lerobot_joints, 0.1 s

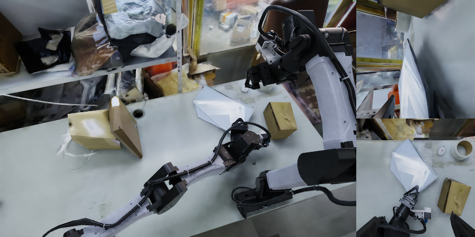R joints -13 78 99 -84 -7 -12, 280 -352 312, 46 3 -89, 2 -100 -2, 92. L joints -75 173 149 0 -40 61, 290 -355 37, 81 -51 -30, -37 -4 -93, 48. Camera -103 32 798, 54 -16 -83, -28 -96 0
{"right_j1.pos": -12.8, "right_j2.pos": 78.3, "right_j3.pos": 98.7, "right_j4.pos": -84.1, "right_j5.pos": -6.7, "right_j6.pos": -11.7, "right_grip.pos": 100, "left_j1.pos": -75.1, "left_j2.pos": 173.4, "left_j3.pos": 149.2, "left_j4.pos": 0.5, "left_j5.pos": -40.1, "left_j6.pos": 61.1, "left_grip.pos": 53}

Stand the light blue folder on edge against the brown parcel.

{"right_j1.pos": -12.8, "right_j2.pos": 78.3, "right_j3.pos": 98.7, "right_j4.pos": -84.1, "right_j5.pos": -6.7, "right_j6.pos": -11.7, "right_grip.pos": 100, "left_j1.pos": -74.5, "left_j2.pos": 175.3, "left_j3.pos": 151.8, "left_j4.pos": -0.7, "left_j5.pos": -39.4, "left_j6.pos": 61.5, "left_grip.pos": 52}
